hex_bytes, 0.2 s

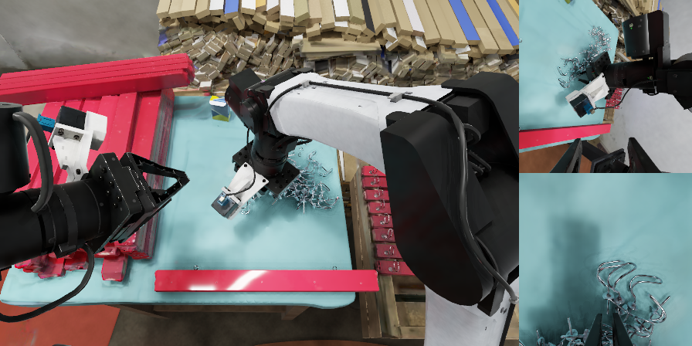R -3 537 257, -14 99 -7, -74 -6 67, 11. L -109 336 163, 58 62 53, 64 -75 18, 43. Camera 569, 0 88 48, 100 0 0

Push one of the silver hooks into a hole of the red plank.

8007F381E820806801E218008008008008008008E5
